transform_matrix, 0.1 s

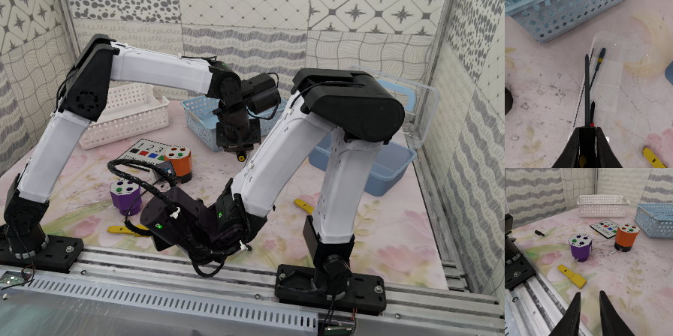R 48 22 123, 70 64 -32, 67 -74 0, 22. L 313 -84 100, 46 -2 -89, 16 -98 10, 19. Camera -486 -237 638, 80 13 -59, 16 -99 0
right matrix: 0.236 0.670 0.704 0.048 0.209 -0.742 0.637 0.022 0.949 -0.003 -0.316 0.123; gripper: 0.022
left matrix: 0.875 0.164 0.455 0.313 0.193 -0.981 -0.017 -0.084 0.444 0.103 -0.890 0.100; gripper: 0.019

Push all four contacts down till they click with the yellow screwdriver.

right matrix: 0.236 0.669 0.704 0.048 0.209 -0.743 0.636 0.022 0.949 -0.003 -0.316 0.123
left matrix: 0.813 0.066 0.579 0.322 0.090 -0.996 -0.013 -0.118 0.575 0.063 -0.816 0.093; gripper: 0.004
